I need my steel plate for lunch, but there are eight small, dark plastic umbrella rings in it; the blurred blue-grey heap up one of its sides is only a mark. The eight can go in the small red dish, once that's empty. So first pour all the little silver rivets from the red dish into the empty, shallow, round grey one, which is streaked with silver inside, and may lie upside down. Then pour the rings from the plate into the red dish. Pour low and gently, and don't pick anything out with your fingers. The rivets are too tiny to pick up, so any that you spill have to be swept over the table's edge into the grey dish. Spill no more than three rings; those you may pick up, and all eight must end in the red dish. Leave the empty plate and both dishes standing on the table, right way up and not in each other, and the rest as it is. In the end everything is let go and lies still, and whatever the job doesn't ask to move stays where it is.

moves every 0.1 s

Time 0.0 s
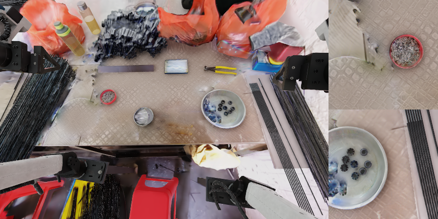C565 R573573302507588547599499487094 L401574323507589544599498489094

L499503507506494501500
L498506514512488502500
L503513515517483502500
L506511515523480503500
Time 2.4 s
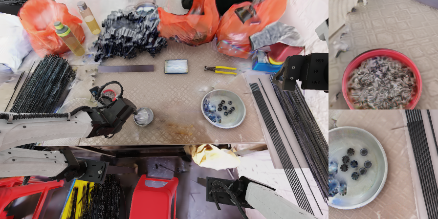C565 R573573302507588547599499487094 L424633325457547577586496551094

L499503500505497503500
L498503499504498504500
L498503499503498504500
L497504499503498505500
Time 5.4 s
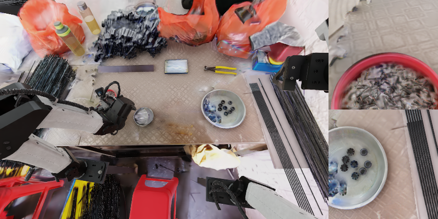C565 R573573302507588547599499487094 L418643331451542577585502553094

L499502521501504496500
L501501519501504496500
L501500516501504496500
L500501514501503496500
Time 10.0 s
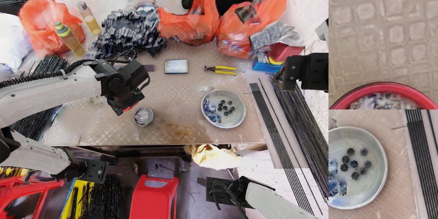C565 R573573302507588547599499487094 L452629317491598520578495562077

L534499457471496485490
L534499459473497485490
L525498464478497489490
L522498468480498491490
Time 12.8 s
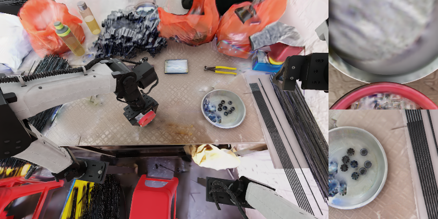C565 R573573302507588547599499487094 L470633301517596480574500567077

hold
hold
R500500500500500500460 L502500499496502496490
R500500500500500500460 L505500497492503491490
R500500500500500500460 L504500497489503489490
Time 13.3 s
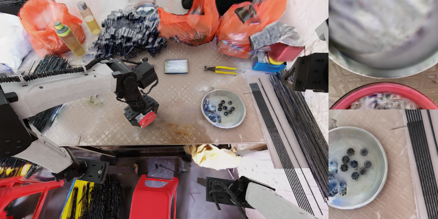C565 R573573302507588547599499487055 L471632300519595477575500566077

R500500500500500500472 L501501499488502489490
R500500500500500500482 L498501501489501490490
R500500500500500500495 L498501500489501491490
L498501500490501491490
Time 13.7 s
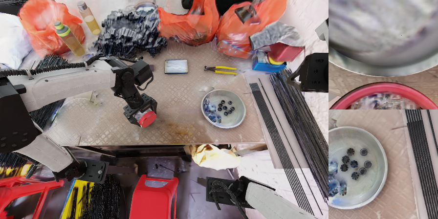C565 R573573302507588547599499487028 L471633300529590466575501566077

L498501500490501492490
L498499501491501492490
L498498501491501492490
L498496502491501491490
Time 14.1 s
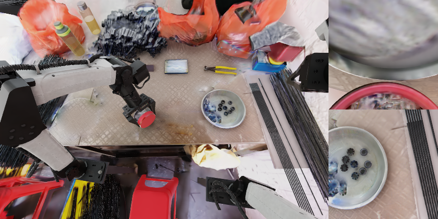C565 R573573302507588547599499487027 L470634300533585459575502566077

L499495503492500491490
L500494503492500490490
L501493504492500490490
L501493504492500490490
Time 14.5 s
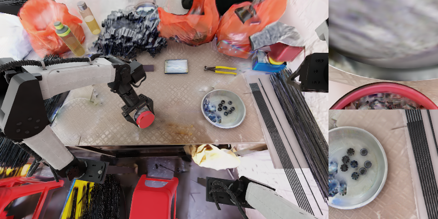C565 R573573302507588547599499487027 L468634300539578452575503566077

L501492505491500490490
L501489507491500488490
L501487507491500488490
L500486507490500487490
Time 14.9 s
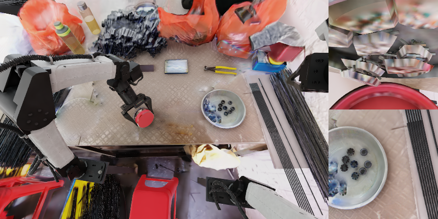C565 R573573302507588547599499487027 L468634301545570445575503566077

L499485506489500487490
L498485507488499486490
L497484507487499486490
L497486508489499489490
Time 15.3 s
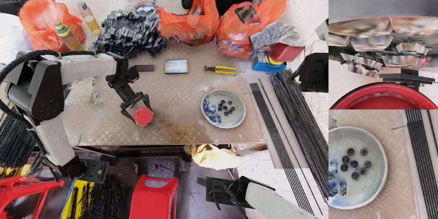C565 R573573302507588547599499487027 L467632303552559438576503565077

L497488508490499491490
L497491508497499498490
L497493510502498503490
L500491512509499509490
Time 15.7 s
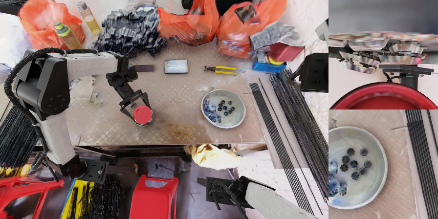C565 R573573302507588547599499487027 L466632304553555436575505566077

L502489516516500515490
L505486519522502517490
L508483519527504517490
L509483521529503516490
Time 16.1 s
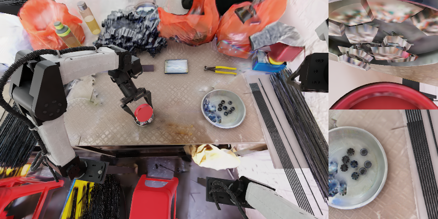C565 R573573302507588547599499487027 L468630306540572442577508563077

L507486523530502516490
L507488525531502516490
L508488526532502516490
L509487527532502515490
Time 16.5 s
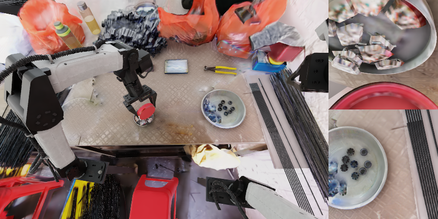C565 R573573302507588547599499487027 L470630308522588457580509559077

L509485528533502514490
L510484530534501513490
L511482531534501512490
L512481531535501511490
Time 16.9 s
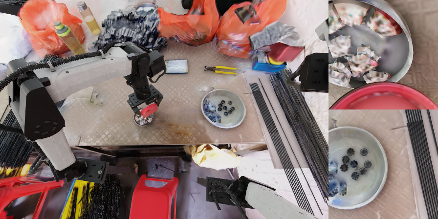C565 R573573302507588547599499487027 L472630310504597477583510556077

L513480532535501510490
R498499502501499501500 L513480531536501509490
R496498504502497501500 L515479532536502509490
R497508506501497507500 L516480532536502508490
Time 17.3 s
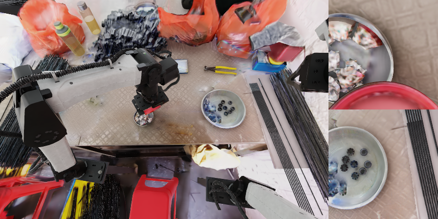C565 R573573302507588547599499488027 L475629312490599501585508552077

R498518508501496513500 L518480533536502508490
R500533509498497519500 L517483532535501507490
R503542510497497523500 L517486531535501508490
R500533511498497519500 L514490528529500505490
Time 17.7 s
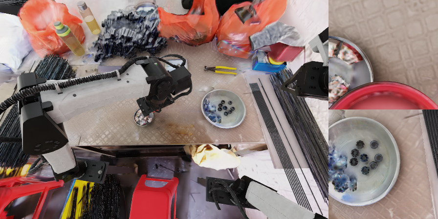C565 R575583302493590542598514485027 L478626314481595526588505548077

R499532511499497519500 L515492527528500505490
R499532510500497520500 L516491527528500505490
R499530508499497518500 L515491525526500504490
R502535507498499520500 L518492523527501504490
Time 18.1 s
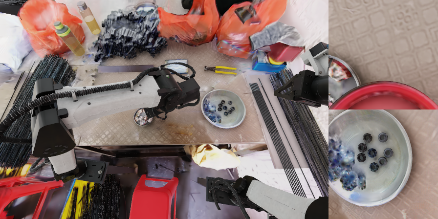C565 R577593304479590538594529484027 L481627316474587542589505546077

R500536508498498520500 L519490523529501503490
R499533506499499519500 L518489522527501502490
R500536506498499520500 L519491521527501503490
R500536506499499521500 L519491521528501503490
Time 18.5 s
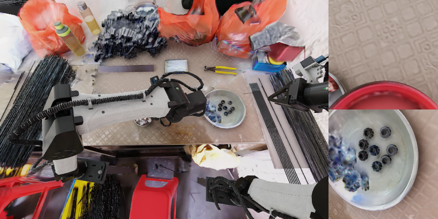C565 R580605305465587534588543481027 L483629317469577556590504544077

R500535505499499520500 L518491521527501502490
R499538504498500520500 L519491520527502502490
R498538503498500520500 L520490519528502501490
R499540503498501520500 L521492519528503501490
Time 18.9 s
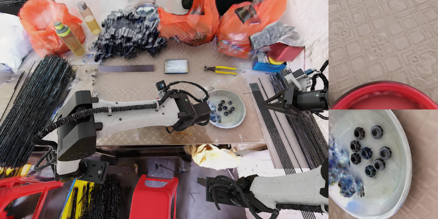C565 R582616306454583531581554478027 L485630319466566567591504542077

R499542501497501519500 L524499517529503501490
R497540500497501517500 L526504517529504501490
R494528500498501513500 L524502516525503500490
R492514498499501510500 L521502515520502498490
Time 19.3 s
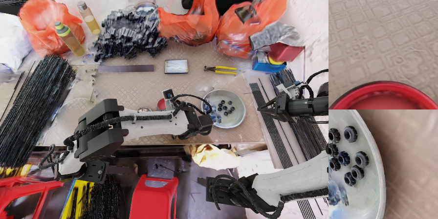C565 R584630307444578527574562473027 L489638320465551579592505538077

R491504497499501508500 L520500514516502496490
R490500495498502508500 L518500513513502495490
R490500494497502508500 L517502511511502495490
R490500494497502508500 L516500510510502496490
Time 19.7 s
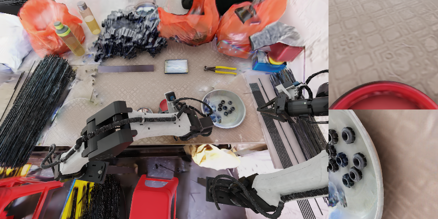C565 R584630307444578527574562474027 L491641321465548581593503538077

R490500494497502508500 L514499510510502497490
R490500494497502508500 L512498509509501498490
R490500494497502508500 L511498508509501498490
R490500494497502508500 L510498508508501498490
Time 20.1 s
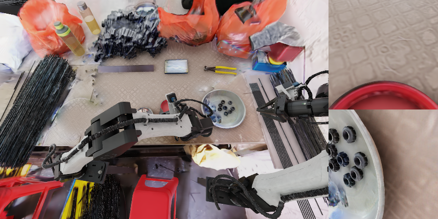C565 R584631306443577527572563473027 L492644322465547581593503538077

R491499495497501507500 L508499507507501499490
R493499496497501506500 L508500506507501499490
R495499497498500504500 L508500506507501499490
R498499498 L507500506506501498490
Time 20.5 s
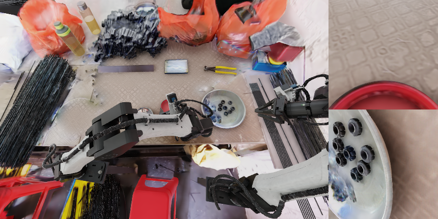C565 R582631305438574526568567471027 L492644322465546582593503538077

L507500505506501498490
L507500505505501498490
L507500505505501498490
L507500505505501498490
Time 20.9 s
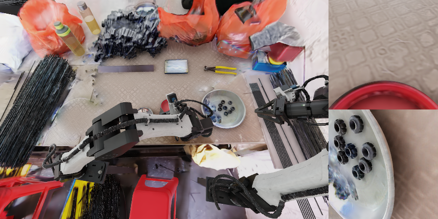C565 R581630305438574526568567470027 L493644322465545582593503537077

R501500501 L507500505505501498490
R502500502 L506499504504501498490
R502500502 L504499502
R501500502 L503499501
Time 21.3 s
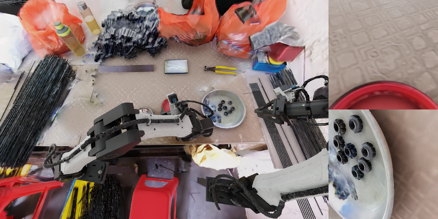C565 R581631305438574525568567470027 L494644323467543584593500537077

R502499502
R502499502
R502499502
R501499502 L500499500500500501518
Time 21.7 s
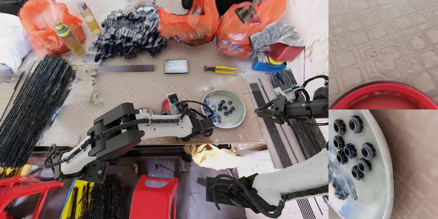C565 R582631305438574525568567470027 L494644323467543584593499537077

R501499501 L500498500500500501518
L500499500500500501516
L499497500
L499497500
L499497500
R498507506502501498500 L497488495
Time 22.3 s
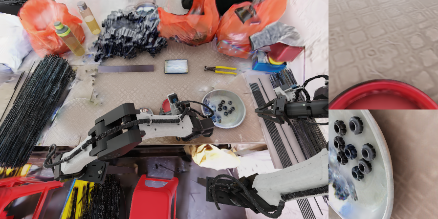C565 R582631305438574526568567471027 L494645323467543584593499537094

R495514512503503497500 L495480490499499503500
R492519512503503498500 L500471488499500501500
R487520511502503499500 L505464488499501498500
R487517510 L502459483499504493500
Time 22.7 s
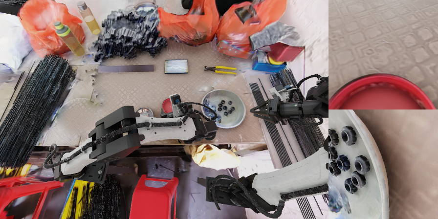C565 R580635307439575527569566471027 L496641320468543585594501535094

R488516509 L498451478499507489500
R491512507 L496453481499506488500
R492511507 L498455479499509484500
R491511507 L495463477499511483500
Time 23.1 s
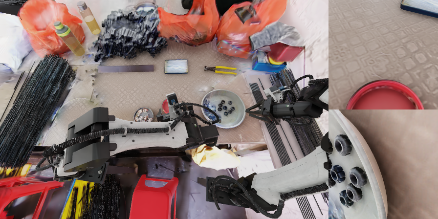C565 R577639309440575528570566471027 L495628313479544587596493527094

R491510505501501501500 L492474478498510486500
R489511504 L495471476498511483500
R489512504 L496469474498512481500
R489513502 L492474476497512484500
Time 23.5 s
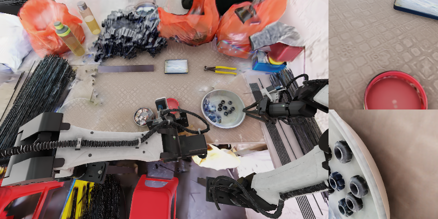C565 R575641310440575528570566472027 L490621305493545589598484515094

R490511499498501502500 L491471474497513482500
R492508498 L490471473497514481500
R493507497498500502500 L491477476497512484500
R493506497 L492477477498512484500
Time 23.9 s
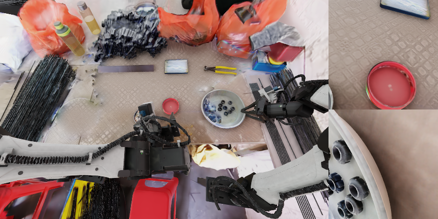C565 R574641310440575528570566472027 L485613297510546588596473503094

R494506497 L494481480498511485500
R494506497 L491485480498510486500
R494506497 L493484483497509487500
R494506497 L498488489497506489500
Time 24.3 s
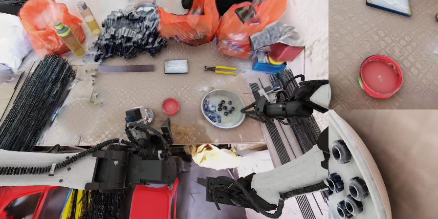C565 R574641310440575527570566472027 L482609292521544587594466495094

R495505497 L497492491497505491500
R496504499 L496495492497505492500
R499502501 L494495491497505492500
L494493492497505491500
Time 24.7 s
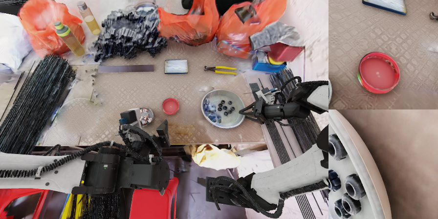C565 R573643309439575526569566471027 L480607289526543586592462491094

L495492492497504491500
L495494492497504492500
L495494492497504492500
L496496494497503493500
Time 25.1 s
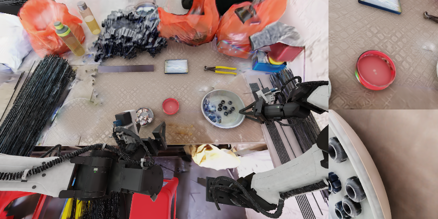C565 R573643310439575526569566471027 L479606287529543586591460489094

L498496496497502493500
L499497498497502494500
L499498498497502494500
L499498498497502494500
L500498498497502494500
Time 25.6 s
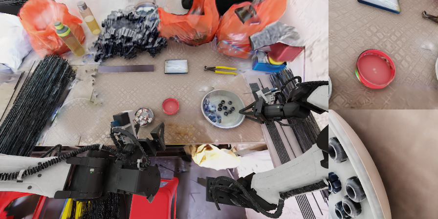C565 R573643310439575526569566471027 L478606287530543585590459488094

L501497498498502495500
L502498499498501496500
hold
hold
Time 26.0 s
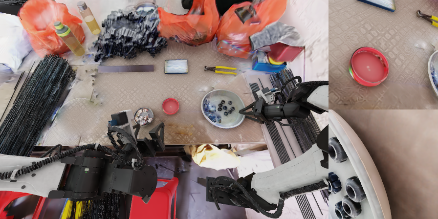C565 R573643310439575526569566471027 L479605287534543584588454488094

hold
hold
hold
hold
R500500500500500500473
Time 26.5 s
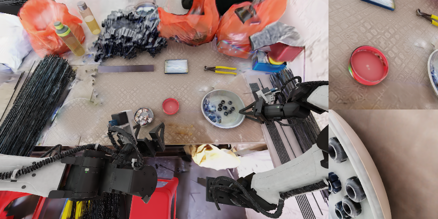C565 R573643310439575526569566471018 L479605286534543584588454488094

R500500500500500500473
R500500500500500500491
R500500499500500500494
R501500499500500499494
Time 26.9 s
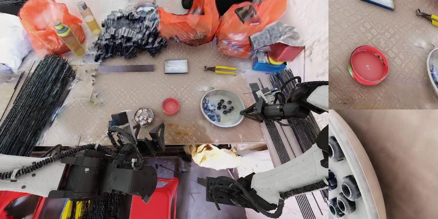C565 R573643310439574527568567471007 L479605286534543584588454488094

R501500499500500499494
R497487497497501500494
R494474495494502501494
R490458503498503496494
R487444513503503490494
R481435523511501484494
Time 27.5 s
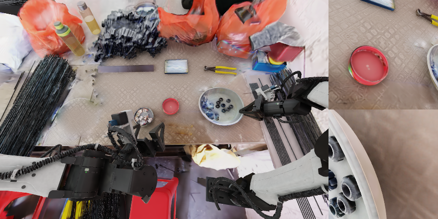C565 R568635310442577526571564469007 L479605286534543584588454488094

R476436526514501481494
R477448524513501482494
R482460522512502484494
R488470519511503486494
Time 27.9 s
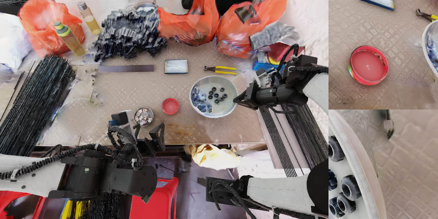C565 R558622315452582531580556478007 L479605286534543584588454488094

R491474518511503486494
R490474519513503486494
R489473520514502486494
R490473521515502486494
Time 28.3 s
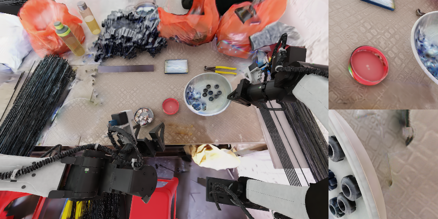C565 R551619317459585534586548481007 L479605286534543584588454488094

R491472522516503486494
R491472523516503485494
R491471525517504485494
R489470527519504484494
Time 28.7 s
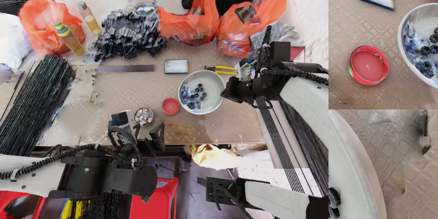C565 R545616319468587537591539486007 L479605286534543584588454488094

R487468529521504484494
R486467530523504484494
R488467531523504486494
R493468530522505488494
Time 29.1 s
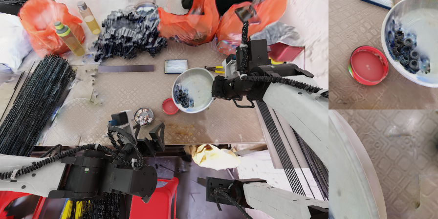C565 R536615322477587543595529492007 L479605286534543584588454488094

R496472527520505491494
R498475523518504493494
R498477520516503495494
R498477519516502496494
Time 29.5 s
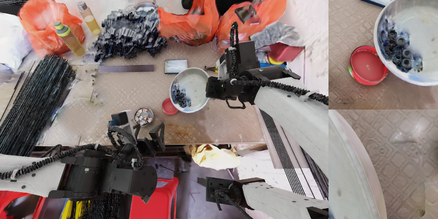C565 R534616323481587545597524494007 L479605286534543584588454488094

R497476520516502497494
R497476520516502497494
R496476520515502497494
R497475520515502497494
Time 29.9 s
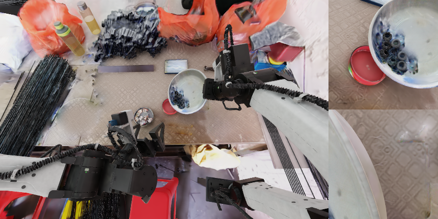C565 R532617323482587546597522496007 L479605286534543584588454488094

R500475520515502498495
R502475521515503498494
R503475521514504499494
R503475521514503499494
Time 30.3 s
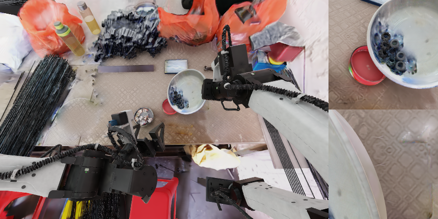C565 R531617323482587546598522497007 L479605286534543584588454488094

R503475520514503499494
R503475520514503499495
R502476519513503499495
R501477516512502500494
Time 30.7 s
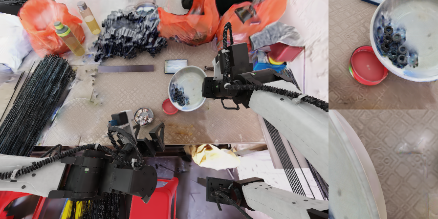C565 R531616325484585550598520497007 L479605286534543584588454488094

R500481512509501500494
R499487508506501501495
R499492505503500501494
R499496503
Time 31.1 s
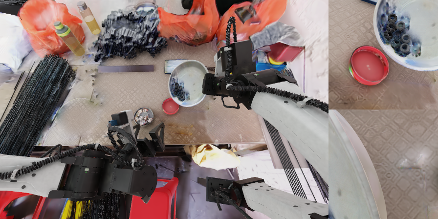C565 R532612327485581556598521497007 L479605286534543584588454488094

R499497502
R499497502
R499497502
R499498501
hold
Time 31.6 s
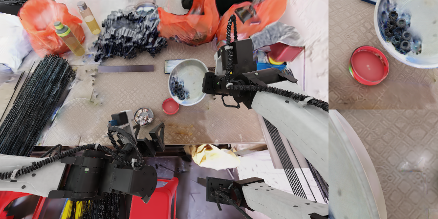C565 R531611328484581557598521497007 L479605286534543584588454488094

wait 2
R501499501503502496494
R502497503507503492494
R501497501509503490495
R501499498509504489495
